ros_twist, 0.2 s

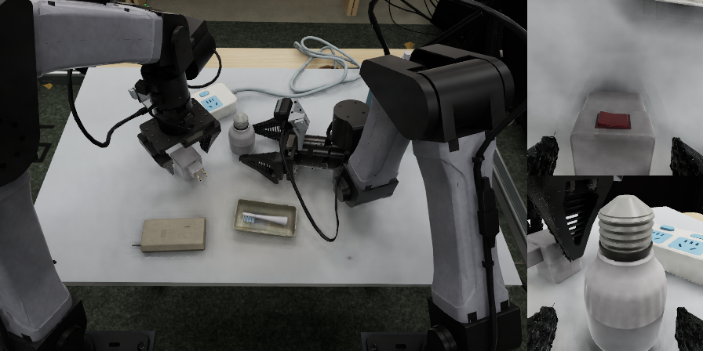R 362 15 30, 24 96 -11, 97 -24 -3, 75. L 321 129 43, -2 0 -100, 64 -77 -1, 71. Camera -70 -5 567, 56 0 -83, 0 -100 1

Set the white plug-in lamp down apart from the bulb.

right_twist: {linear: {x: -0.022, y: -0.102, z: 0.125}, angular: {x: -0.38, y: 0.14, z: -0.02}}
right_gripper: {position: 0.076}
left_twist: {linear: {x: -0.097, y: 0.167, z: 0.136}, angular: {x: 0.00, y: -0.01, z: -0.02}}
left_gripper: {position: 0.072}
